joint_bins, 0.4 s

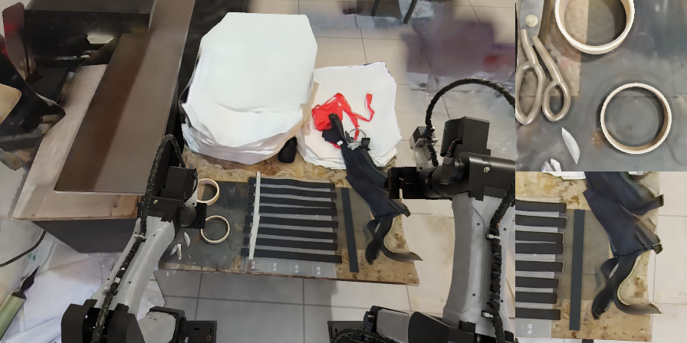R joints -13 76 98 -83 -5 -12, 274 -297 310, 47 -2 -88, 0 -100 2, 93. L joints -8 71 52 -47 -2 -4, 285 215 132, 42 -3 -91, -7 -100 0, 21. Camera -90 44 903, 56 0 -83, 0 -100 1

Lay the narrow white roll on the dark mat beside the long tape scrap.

128 128 128 128 128 128 255 129 128 128 128 128 129 59
